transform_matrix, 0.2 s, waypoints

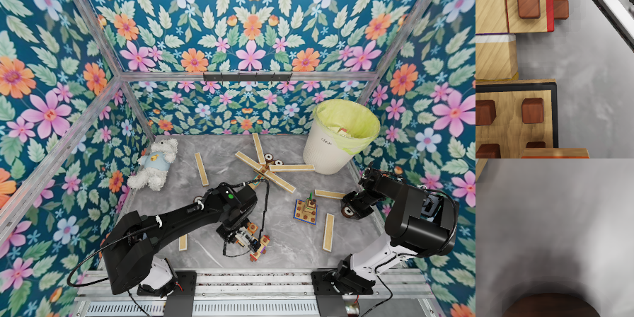R 261 -439 21, 0 2 -100, -90 -43 -1, 50. L 136 64 100, -18 -16 -97, -74 68 2, 30. Camera -46 62 799, 62 0 -78, 0 -100 0
right matrix: 0.429 -0.903 -0.002 0.261 -0.903 -0.429 0.021 -0.439 -0.020 -0.007 -1.000 0.021; gripper: 0.050
left matrix: -0.654 -0.736 -0.178 0.136 -0.718 0.677 -0.160 0.064 0.238 0.023 -0.971 0.100; gripper: 0.030

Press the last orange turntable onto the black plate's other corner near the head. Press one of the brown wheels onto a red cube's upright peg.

right gripper: 0.008
left matrix: -0.630 -0.758 -0.168 0.133 -0.736 0.652 -0.182 0.047 0.248 0.009 -0.969 0.094; gripper: 0.000
